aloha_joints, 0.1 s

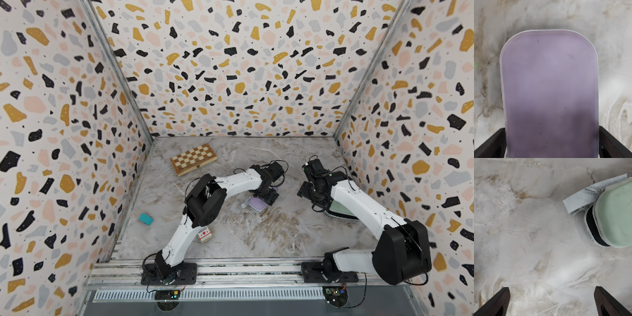R joints 15 76 54 -56 14 48, 256 -276 120, 26 -18 -95, -56 -83 0, 82. L joints -52 130 103 -49 -4 -11, 316 -80 43, 22 -17 -96, -63 -77 -1, 84. Camera -145 62 870, 64 -2 -77, -1 -100 1
[-0.915, 2.273, 1.805, -0.851, -0.073, -0.199, 0.90, 0.267, 1.323, 0.946, -0.985, 0.246, 0.844, 0.87]

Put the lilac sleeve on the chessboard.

[-0.821, 2.164, 1.782, -0.869, -0.049, -0.128, 0.46, 0.267, 1.323, 0.946, -0.985, 0.246, 0.844, 0.86]
